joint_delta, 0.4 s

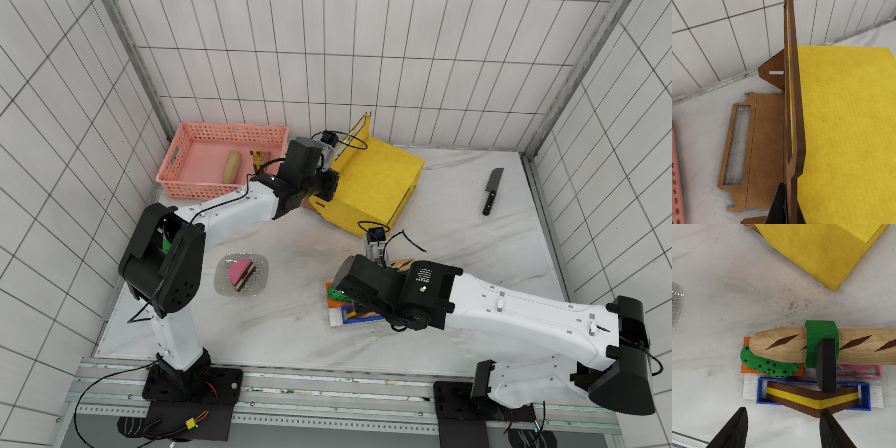R joints 70 74 64 -55 29 54, 174 -54 184, 57 17 -80, 21 -98 -6, 45. L joints -31 104 76 -6 -3 -2, 460 42 175, 74 -37 -57, -45 -89 -1, 2. Camera -145 0 856, 56 3 -83, 5 -100 1

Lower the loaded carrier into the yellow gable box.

R485484489487569504501 L500500500500501500498
